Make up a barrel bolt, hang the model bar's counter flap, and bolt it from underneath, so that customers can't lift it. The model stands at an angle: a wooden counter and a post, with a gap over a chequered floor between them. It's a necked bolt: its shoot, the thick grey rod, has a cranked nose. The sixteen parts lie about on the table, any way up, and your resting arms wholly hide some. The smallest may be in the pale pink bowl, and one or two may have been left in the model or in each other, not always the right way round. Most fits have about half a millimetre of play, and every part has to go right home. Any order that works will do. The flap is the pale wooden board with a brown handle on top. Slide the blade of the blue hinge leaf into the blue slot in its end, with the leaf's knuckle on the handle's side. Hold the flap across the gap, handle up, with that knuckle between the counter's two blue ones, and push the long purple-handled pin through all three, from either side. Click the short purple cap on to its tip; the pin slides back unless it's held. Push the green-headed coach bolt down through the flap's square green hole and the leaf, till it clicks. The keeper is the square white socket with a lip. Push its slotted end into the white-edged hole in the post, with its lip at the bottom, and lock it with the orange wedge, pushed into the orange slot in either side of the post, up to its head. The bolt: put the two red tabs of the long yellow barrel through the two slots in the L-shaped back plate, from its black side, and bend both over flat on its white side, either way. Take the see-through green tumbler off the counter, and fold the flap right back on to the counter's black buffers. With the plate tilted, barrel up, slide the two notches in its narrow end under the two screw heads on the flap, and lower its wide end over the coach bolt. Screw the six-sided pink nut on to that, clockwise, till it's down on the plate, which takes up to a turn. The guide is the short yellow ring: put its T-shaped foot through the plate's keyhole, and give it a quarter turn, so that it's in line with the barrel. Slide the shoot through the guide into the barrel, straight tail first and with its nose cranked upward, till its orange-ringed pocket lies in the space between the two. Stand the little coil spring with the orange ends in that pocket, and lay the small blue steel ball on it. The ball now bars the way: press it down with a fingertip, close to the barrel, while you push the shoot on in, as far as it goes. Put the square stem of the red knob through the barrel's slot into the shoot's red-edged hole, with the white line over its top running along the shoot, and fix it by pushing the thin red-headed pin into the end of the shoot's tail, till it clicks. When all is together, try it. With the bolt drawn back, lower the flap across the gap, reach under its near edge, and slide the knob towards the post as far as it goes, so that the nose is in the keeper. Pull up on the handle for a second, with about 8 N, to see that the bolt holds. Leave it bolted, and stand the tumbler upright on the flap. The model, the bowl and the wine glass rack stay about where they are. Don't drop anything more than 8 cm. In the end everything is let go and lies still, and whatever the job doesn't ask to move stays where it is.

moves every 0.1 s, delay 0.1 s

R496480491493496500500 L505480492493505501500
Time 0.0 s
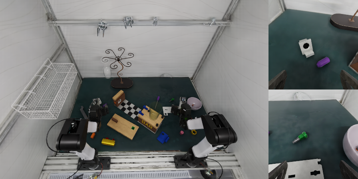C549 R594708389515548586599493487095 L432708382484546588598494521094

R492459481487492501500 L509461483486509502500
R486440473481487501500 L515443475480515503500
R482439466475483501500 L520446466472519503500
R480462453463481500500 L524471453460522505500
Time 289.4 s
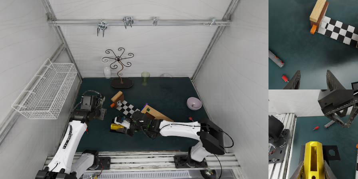C549 R476676328412546512511495599032 L448677352513582555598500478045

R543444529499515508490
R550456535500518510490
R556469538500519511490
R562484537500521511490
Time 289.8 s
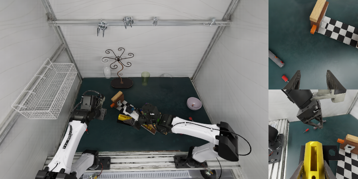C549 R489664338413542525525496597032 L448677352513582555598500478045

R562490536500521512490
R561487531502521514490 L514499497507511505500
R561481529505521516490 L529497494513521510500
R551482522506517516490 L540496491519529514500
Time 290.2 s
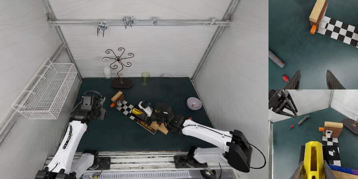C549 R510669349419541543547499588032 L450677351513581556596503473045

R541486517507514515490 L541496491522531515500
R524494510506508512490 L539496494524530516500
R513500505506505510490 L539497497525530516500
R505492503506502510490 L541497497527530516500
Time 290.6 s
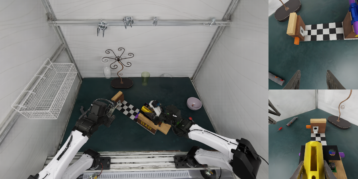C549 R522673354424536554559501581032 L465676347525572564579523443045

R502483503506502510490 L542496498529529515500
R501477504506502509490 L544496498531528514500
R501478504505502508490 L545494498533527513500
R502481503504501507490 L547495498535527511500
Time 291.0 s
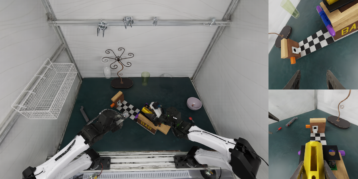C549 R523675354424534555559501581032 L480677344538561569549550429045

R502481503504501507490 L549494497536526509500
R502483502504501506490 L551494497537526507500
R502486501503501505490 L554493496538526505500
R501491499502500503490 L556493495540525503500
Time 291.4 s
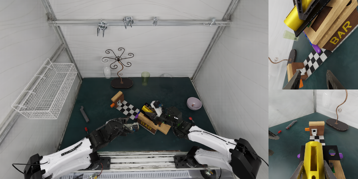C549 R523671355423529557560501580032 L496680341554546571518575437045

R501498500 L558492492541525501500
R501503499 L561489489543525497500
R500504499 L562483488545525493500
R500503499 L544474491534518489500
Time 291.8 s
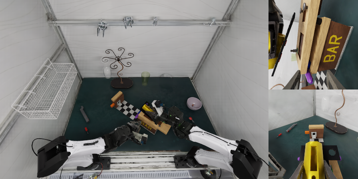C549 R523670355423526558560502580032 L514689338568533565492592462045

L525464494524511486500
L510459495516506485500
L504470495509504489500
L501484494505503493500
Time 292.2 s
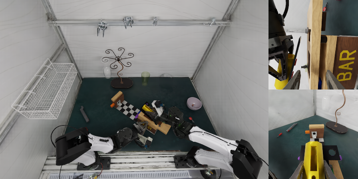C549 R523670355422526558560502580032 L523684338576515563494598484045

L500491494502503495500
L499493494502503496500
L499496495501502497500
L499498497
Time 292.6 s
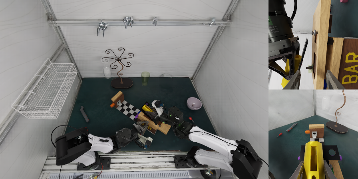C549 R523670355422526557560502580032 L523682337578511562497599487045

L500497498
hold
hold
L499502501
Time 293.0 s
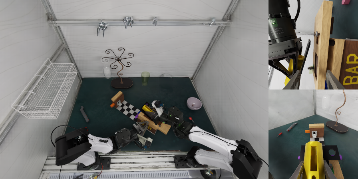C549 R523670355423527557560502580032 L523680336579509561498599488045

L499502501
L499502501
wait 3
R499501500
R499504499
R499506499501499500490
R500508498
R500508498
R500507499
R500507499
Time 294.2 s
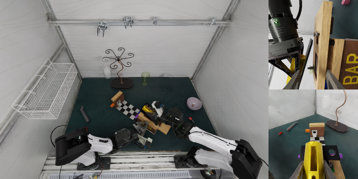C549 R523672354422527557560502580032 L523681336579509561498599488045

R500509499
R501509499
R500509499
R500507499
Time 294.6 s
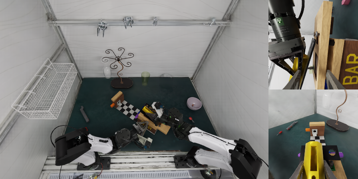C549 R524673354422527557560502580032 L523681336579509561498599487045

R500506500
R500506500
R500504500
R500503499
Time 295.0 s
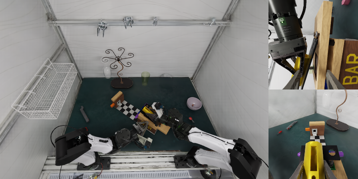C549 R524674354422527557560502580032 L523681336579509561498599487045

R500503499
R500504499
R500503499
hold
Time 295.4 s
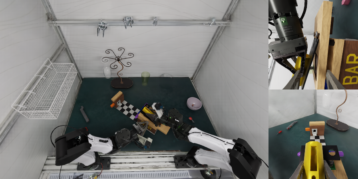C549 R524675354422527557559502580032 L523681336579509561498599487045

hold
hold
hold
hold
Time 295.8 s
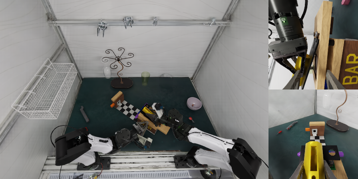C549 R524675354422526557559501581032 L523681336579509561498599487045

hold
R500501499
R500501498499500499490
R500501498
hold
R503501498
R505502498
R506502496498500498490
R507501494
R507501494
R508502494
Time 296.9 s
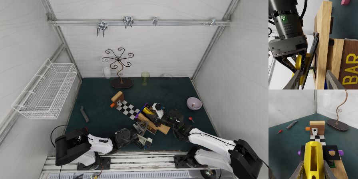C549 R525675353422527557559501581032 L523681336579509561498599487045

R506503495
R505503497
R503501498
R502501498
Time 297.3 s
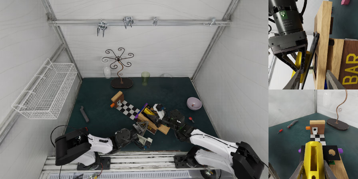C549 R526675352422527556559501581032 L523681336579509561498599487045

R502501498
R502501498
R502500499
hold
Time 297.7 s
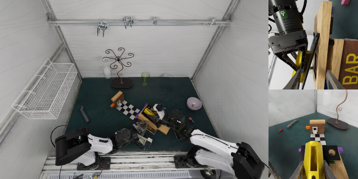C549 R526675352422528556559501581032 L523681336579509561498599487045

hold
hold
hold
hold
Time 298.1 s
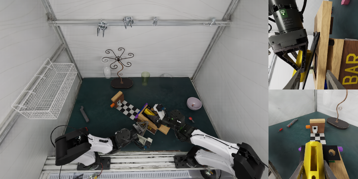C549 R527676352422529556559502581032 L523681336579509561498599487045

R499501500498500498490
R499504500496500495490
R498506500495500493490
R498507501494500492490
R498508502494501492490
R498509503493501491490
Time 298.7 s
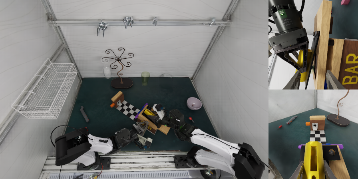C549 R527677352424535555559502581032 L523681336579509561498599487045

R498509502493501491490
R498510502493500490490
R498510502493501490490
R498511501493501490490
